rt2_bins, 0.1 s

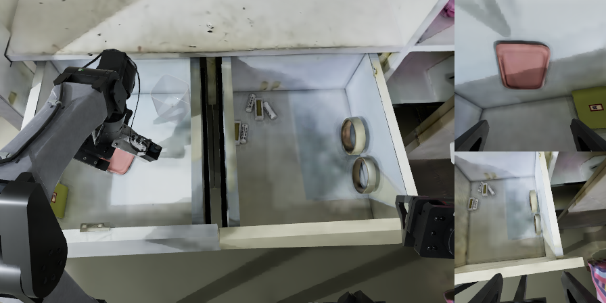R 168 -292 292, 65 -7 -76, -8 -100 2, 65. L 363 251 103, 11 37 -92, -96 29 0, 91. Camera 53 1 728, 42 -3 -91, -2 -100 2

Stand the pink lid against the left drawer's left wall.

0 128 128 128 128 128 128 72 129 128 124 128 128 127 0
